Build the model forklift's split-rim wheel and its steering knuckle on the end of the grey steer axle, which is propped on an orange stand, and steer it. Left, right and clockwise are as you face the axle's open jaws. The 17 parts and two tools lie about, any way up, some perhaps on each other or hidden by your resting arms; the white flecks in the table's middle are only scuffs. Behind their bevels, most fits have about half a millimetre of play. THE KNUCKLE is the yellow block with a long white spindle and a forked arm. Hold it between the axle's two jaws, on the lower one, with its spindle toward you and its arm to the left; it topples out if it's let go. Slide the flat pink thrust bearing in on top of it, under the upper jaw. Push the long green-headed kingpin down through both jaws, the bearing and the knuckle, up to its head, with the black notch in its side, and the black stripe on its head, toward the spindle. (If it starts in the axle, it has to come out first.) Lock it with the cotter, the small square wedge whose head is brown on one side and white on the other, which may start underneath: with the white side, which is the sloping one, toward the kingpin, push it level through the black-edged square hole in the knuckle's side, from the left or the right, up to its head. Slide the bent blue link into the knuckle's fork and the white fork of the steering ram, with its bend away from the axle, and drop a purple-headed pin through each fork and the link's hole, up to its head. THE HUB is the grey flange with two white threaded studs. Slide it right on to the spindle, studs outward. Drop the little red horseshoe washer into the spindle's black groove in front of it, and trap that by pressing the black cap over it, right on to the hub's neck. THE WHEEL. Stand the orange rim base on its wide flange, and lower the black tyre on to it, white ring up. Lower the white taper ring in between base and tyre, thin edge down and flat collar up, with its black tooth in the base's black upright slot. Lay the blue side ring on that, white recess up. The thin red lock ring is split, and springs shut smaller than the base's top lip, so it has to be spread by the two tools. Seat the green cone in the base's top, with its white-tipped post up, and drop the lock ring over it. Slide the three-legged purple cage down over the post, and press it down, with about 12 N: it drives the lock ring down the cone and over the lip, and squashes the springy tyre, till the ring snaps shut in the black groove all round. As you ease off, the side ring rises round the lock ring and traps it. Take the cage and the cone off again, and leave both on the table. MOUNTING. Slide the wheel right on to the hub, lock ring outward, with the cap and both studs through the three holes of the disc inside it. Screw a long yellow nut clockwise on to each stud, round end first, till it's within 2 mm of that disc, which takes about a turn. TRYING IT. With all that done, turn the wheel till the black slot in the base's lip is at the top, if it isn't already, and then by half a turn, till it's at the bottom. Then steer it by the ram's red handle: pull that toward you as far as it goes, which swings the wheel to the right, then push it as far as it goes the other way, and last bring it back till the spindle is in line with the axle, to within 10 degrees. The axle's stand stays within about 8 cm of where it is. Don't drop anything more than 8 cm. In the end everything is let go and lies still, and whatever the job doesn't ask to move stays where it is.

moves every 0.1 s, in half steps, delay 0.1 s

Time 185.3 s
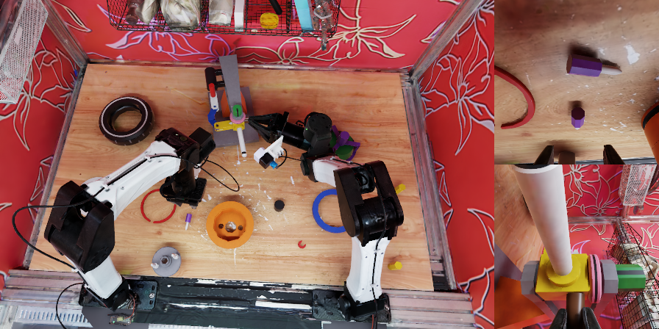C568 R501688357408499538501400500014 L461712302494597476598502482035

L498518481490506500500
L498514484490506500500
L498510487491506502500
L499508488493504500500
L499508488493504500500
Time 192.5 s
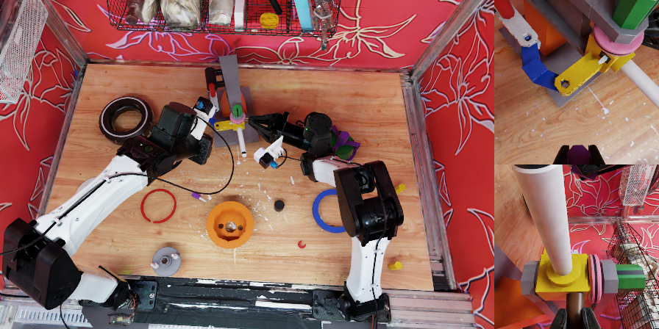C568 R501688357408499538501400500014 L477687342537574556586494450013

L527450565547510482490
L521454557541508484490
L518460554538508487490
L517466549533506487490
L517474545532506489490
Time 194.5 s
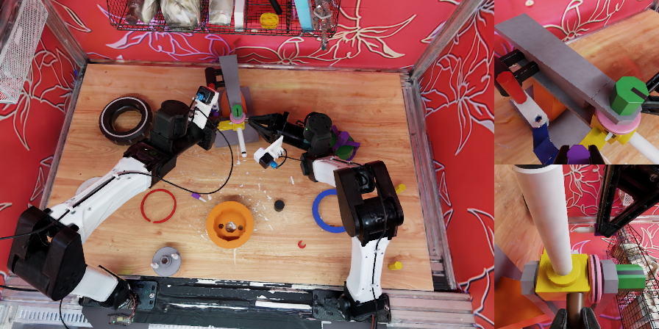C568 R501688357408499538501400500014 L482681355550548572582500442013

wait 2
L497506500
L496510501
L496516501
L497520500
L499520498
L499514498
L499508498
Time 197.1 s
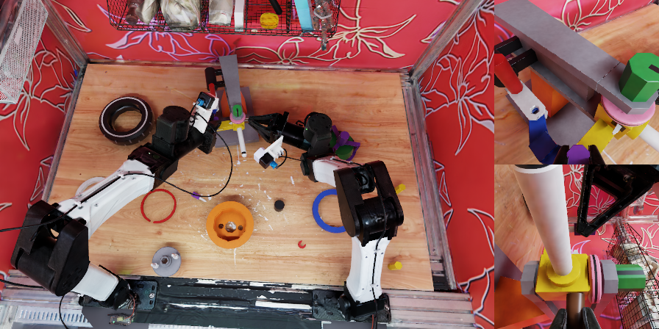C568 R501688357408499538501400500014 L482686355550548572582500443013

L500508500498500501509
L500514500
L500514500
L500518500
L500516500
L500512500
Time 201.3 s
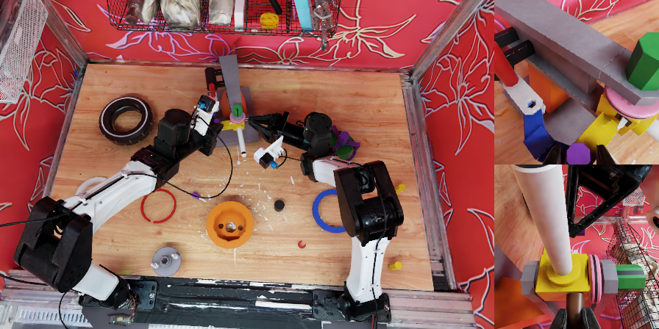C568 R501688357407499538501400500014 L481690354550550571582500443025

L487444482
L492444493509500496500
L497456502509500496500
L500470510509500496500
L502476513509500496500
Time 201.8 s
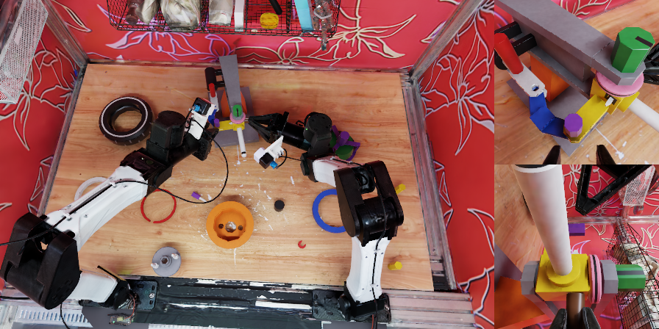C568 R501688357407499538501400500014 L479687350549553570582500443025

L504472515511500494500
L504470515511500494500
L505470514511500494500
L505472514511500494500
L507474512509500496500
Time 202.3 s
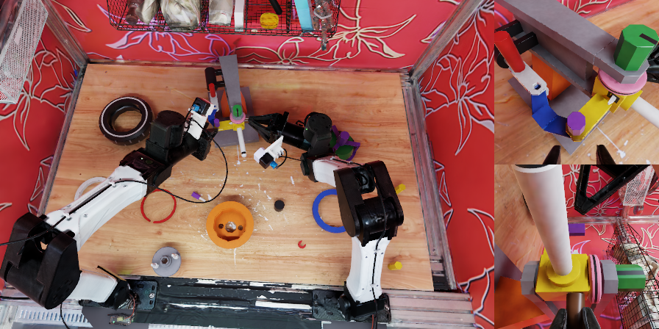C568 R501688357407499538501400500014 L478687350549552570582500443025

L506478508506500495500
L505484506
L504486505
L502490503
L501494502
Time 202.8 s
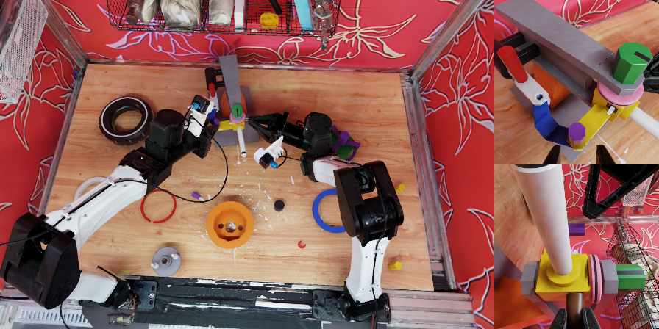C568 R501688357407499538501400500014 L479684351550549572582500443025

hold
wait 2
L496510488488490497500
L491520479476480495500
L487528470464470492500
L481536465457462493500
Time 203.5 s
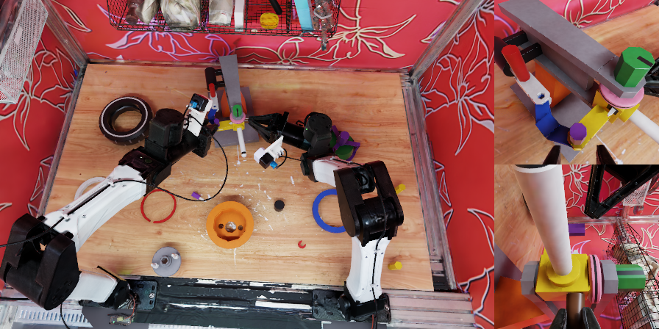C568 R501688357407499538501400500014 L478684351548550572584496446025

L481542459454460492500
L476550455452458493500
L473552455451458495500
L471552455449458496500
L471550455449458496511
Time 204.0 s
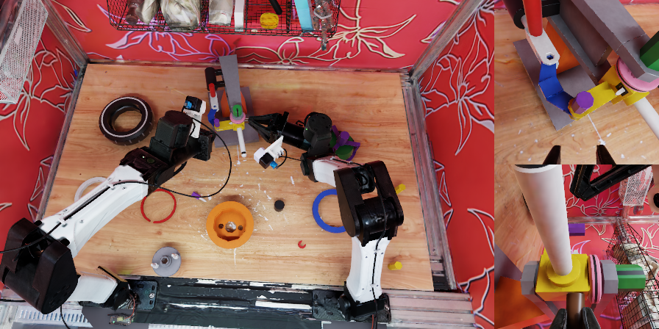C568 R501688357407499538501400500014 L476688346537564567592479468025

L471554452449458496511
L471562449448458497507
L472568446446458498500
L470570447444458500500
L469574446443458501500
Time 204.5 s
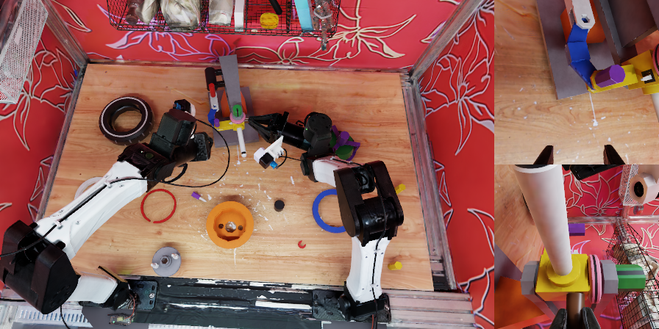C568 R501688357407499538501400500014 L473690341529576558594467496035

L468576444441458502500
L470574440443458501500
L471572439443460501500
L470570437442460499500
L468568439442460499500
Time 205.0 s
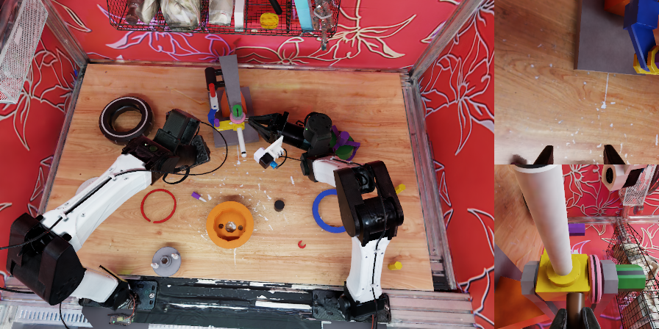C568 R501688357407499538501400500014 L470696335522588542590465526035

L468566439442458499500
L469564436440458500500
L470564435440460500500
L469562433439460499500
L468560431439460499500
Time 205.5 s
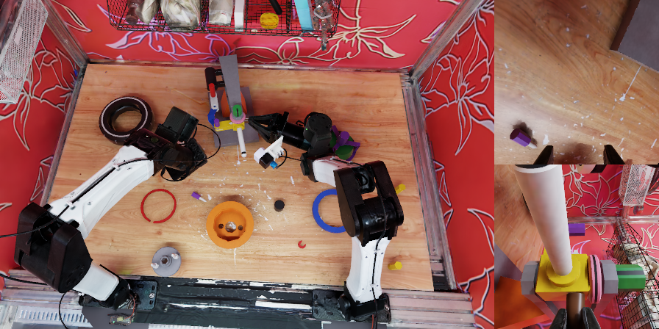C568 R501688357407499538501400500014 L467703330521595523578469554035

L470558430439460499500
L472554433442462499500
L477546440451472502500
L478542441455476504500
L481540442456478505500
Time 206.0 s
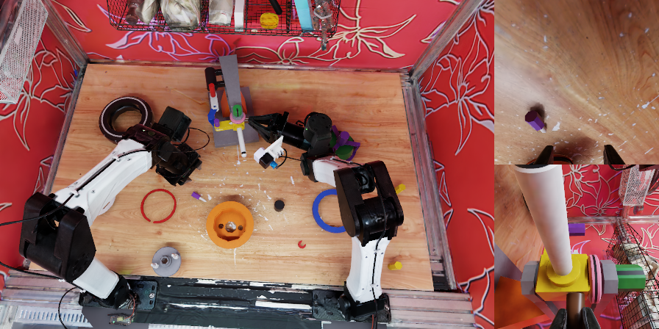C568 R501688357407499538501400500014 L464708325524597507563479575035

L478542441456478505500
L478542444459482506500
L478540444459484506500
L476542443459484506500
L477544440456482505500
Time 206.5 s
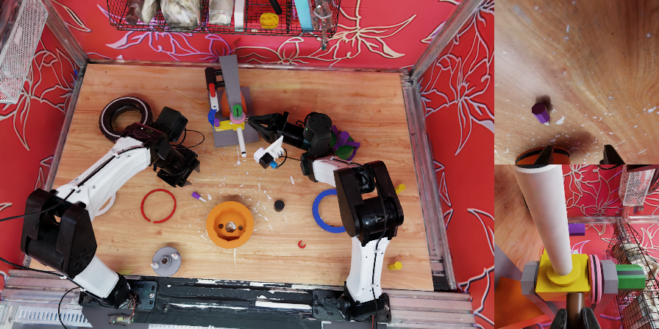C568 R501688357407499538501400500014 L463710323528596499555485582035

L478540441460486507500
L479538443464490509500
L479536443467494510500
L479536446468496511500
L479536446471496512500
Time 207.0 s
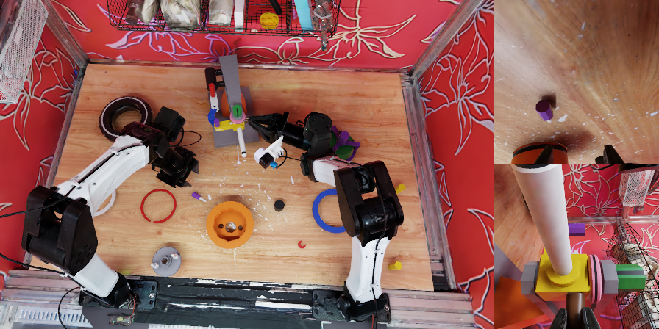C568 R501688357407499538501400500014 L463710322530595496550488586035

L480536447471496512500
L482530453474498509500
L487518467482500509500
L493506480491500504500
L496500488
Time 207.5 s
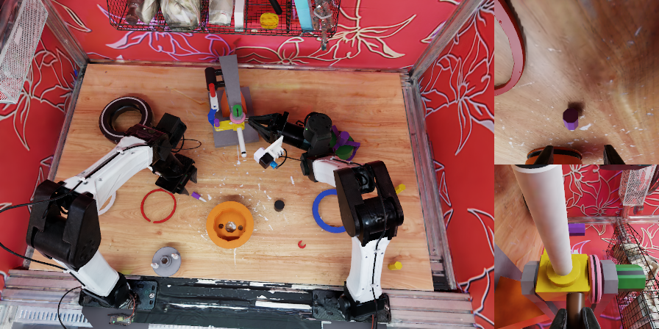C568 R501688357407499538501400500014 L460715316526595485549500587035

L499500496
L500498500
L501496502
L500496503
L501496502
L501498502
L500498503
L500498503
L500498503
hold
L506512501
L510524497
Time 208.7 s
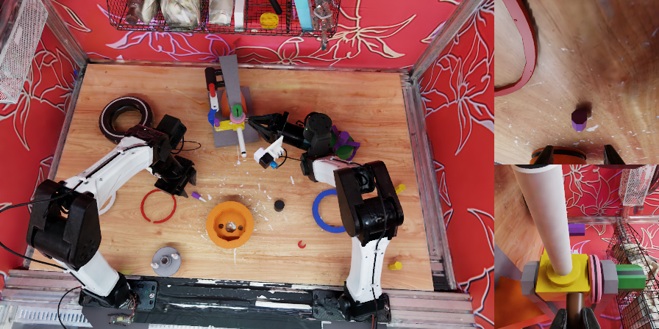C568 R501688357407499538501400500014 L460715315525595483548503587035

L513530498
L513530500
L514526505
L512528506
L512526506
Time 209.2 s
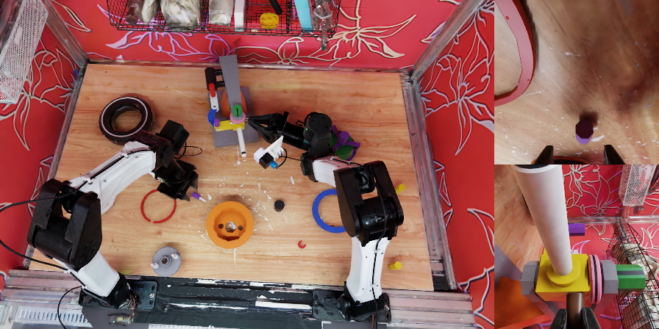C568 R501688357407499538501400500014 L461719314525595484548502587035

L511526504
L510530503
L508532501
L507528500
L506520501
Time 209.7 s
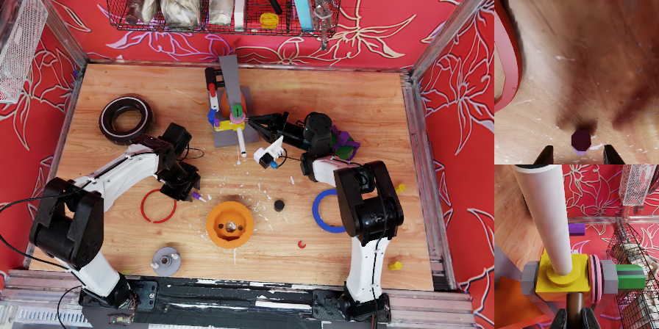C568 R501688357407499538501400500014 L462722314526595485548501588035

L505516504
L502514503
L502514503
L504514502
L503512500
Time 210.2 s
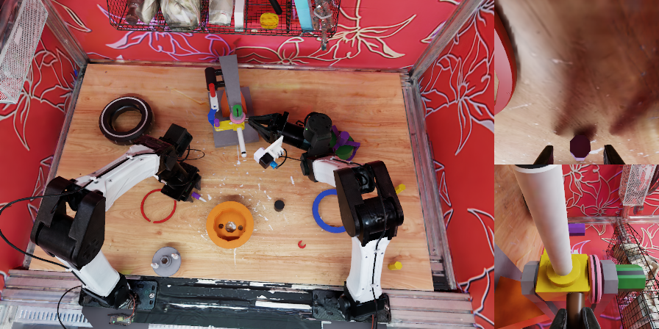C568 R501688357407499538501400500014 L462723314526595485548501588035

L501508502
L501502502
hold
hold
L500500500500500500464
